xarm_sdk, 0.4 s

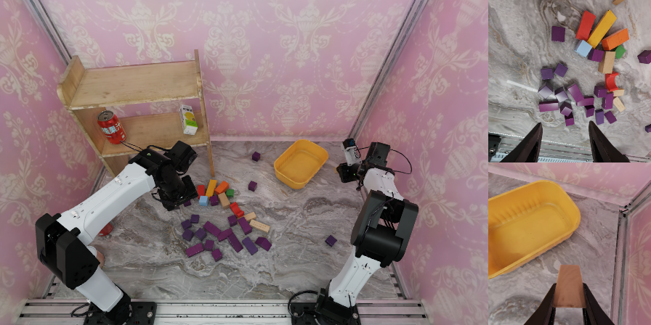R 469 -438 131, 69 14 -71, 24 -97 4, 28. L 288 126 187, 16 -10 -98, 45 -88 17, 52. Camera -125 -60 886, 64 0 -77, 0 -100 0
right.set_servo_cartesian([469.5, -437.6, 131.4, 176.5, -44.6, 16.4])
right.set_gripper_position(255)
left.set_servo_cartesian([288.4, 125.7, 186.9, 170.4, -5.5, 28.2])
left.set_gripper_position(469)

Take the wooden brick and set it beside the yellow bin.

right.set_servo_cartesian([473.1, -468.7, 89.7, 180.9, -33.9, 9.5])
right.set_gripper_position(210)
left.set_servo_cartesian([289.0, 126.5, 188.9, 170.2, -6.0, 28.1])
left.set_gripper_position(462)
